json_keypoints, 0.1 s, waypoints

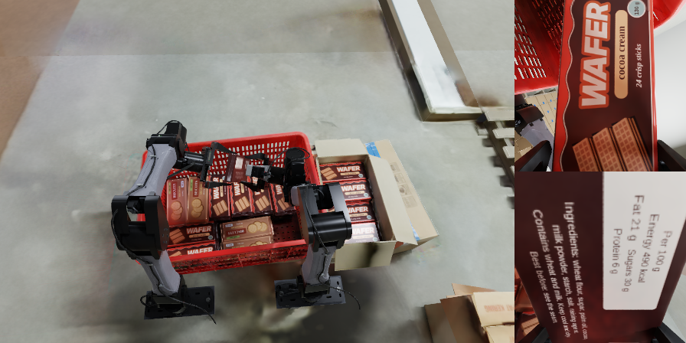R 377 -21 447, 34 93 -13, 85 -24 47, 77. L 348 19 511, -6 -92 -40, 86 -25 45, 91. Camera -86 -44 1294, 47 -2 -88, -7 -100 -1
{"right": {"points": [336.4, -132.8, 462.0, 335.5, -9.1, 424.0, 418.0, -32.6, 469.1]}, "left": {"points": [355.3, 128.6, 558.6, 396.1, 4.9, 535.6, 300.3, 32.7, 485.9]}}

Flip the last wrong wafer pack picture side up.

{"right": {"points": [337.1, -133.1, 461.7, 337.9, -10.0, 425.0, 415.7, -31.8, 467.8]}, "left": {"points": [354.9, 122.5, 563.2, 394.1, -2.1, 541.5, 299.3, 27.3, 489.8]}}
